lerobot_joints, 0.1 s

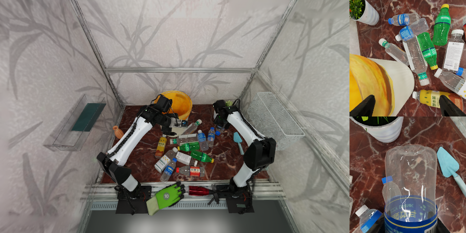R joints 13 100 92 -67 23 46, 382 -282 180, 32 -32 -89, -59 -81 8, 46. L joints -34 93 105 -71 18 69, 285 48 300, 25 -54 -81, -90 18 -40, 78. Camera -122 68 888, 64 -1 -77, -1 -100 1
{"right_j1.pos": 12.9, "right_j2.pos": 100.3, "right_j3.pos": 91.9, "right_j4.pos": -66.6, "right_j5.pos": 23.0, "right_j6.pos": 45.9, "right_grip.pos": 49, "left_j1.pos": -33.7, "left_j2.pos": 92.7, "left_j3.pos": 105.5, "left_j4.pos": -71.2, "left_j5.pos": 17.9, "left_j6.pos": 68.8, "left_grip.pos": 84}

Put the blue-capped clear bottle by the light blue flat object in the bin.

{"right_j1.pos": 16.3, "right_j2.pos": 97.8, "right_j3.pos": 98.6, "right_j4.pos": -67.1, "right_j5.pos": 25.5, "right_j6.pos": 33.2, "right_grip.pos": 43, "left_j1.pos": -35.7, "left_j2.pos": 92.5, "left_j3.pos": 101.8, "left_j4.pos": -72.3, "left_j5.pos": 18.2, "left_j6.pos": 68.7, "left_grip.pos": 76}
